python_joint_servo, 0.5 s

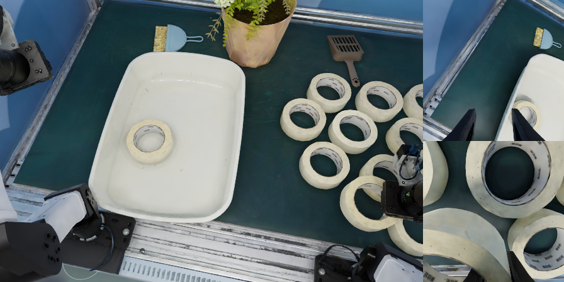R joints -17 55 34 -60 -1 -17, 154 -347 78, 17 -3 -98, 0 -100 3, 22. L joints 30 56 70 -66 7 -5, 221 411 276, 59 20 -78, 49 -86 15, 42. Camera -117 -1 746, 47 9 -88, 19 -98 0
right.servo_j([-0.294, 0.960, 0.598, -1.040, -0.022, -0.299])
right.gripper.move(0.022)
left.servo_j([0.523, 0.982, 1.219, -1.146, 0.123, -0.094])
left.gripper.move(0.042)

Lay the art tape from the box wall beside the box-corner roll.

right.servo_j([-0.295, 0.978, 0.574, -1.099, -0.024, -0.282])
right.gripper.move(0.000)
left.servo_j([0.563, 1.015, 1.258, -1.299, 0.047, 0.035])
